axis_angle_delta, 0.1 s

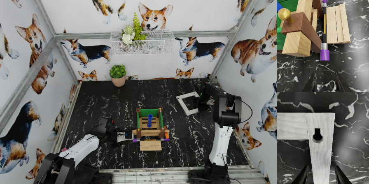R 421 -371 15, 0 0 -100, -97 -26 0, 47. L 199 129 68, 16 -70 -70, -98 0 -21, 32. Camera -130 61 891, 64 -1 -76, -3 -100 -1

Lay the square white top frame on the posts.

right position: 0.0 0.0 0.0; gripper: 0.4
left position: 0.0 0.0 0.0; rotation: -0.68 0.59 -0.44 0.1; gripper: 3.1
